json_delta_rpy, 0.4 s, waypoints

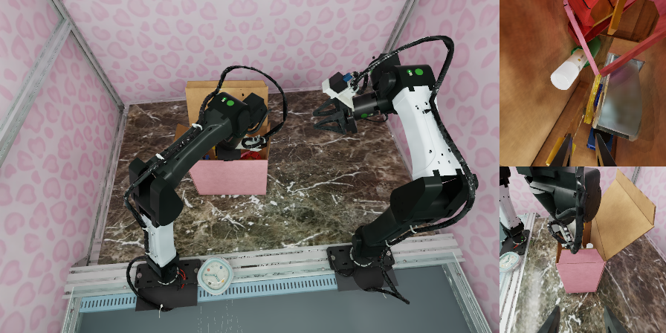R 283 -162 342, 14 88 -46, 99 -15 1, 42. L 307 101 206, 31 27 -91, -94 -1 -33, 21. Camera -164 39 869, 52 -2 -85, -8 -100 -3

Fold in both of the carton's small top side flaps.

{"right": {"position": {"x": 0.1, "y": 0.0, "z": -0.1}}, "left": {"position": {"x": -10.3, "y": 23.3, "z": 112.0}, "rotation": {"roll": -22.5, "pitch": -8.5, "yaw": 1.0}, "grip": 0.24}}
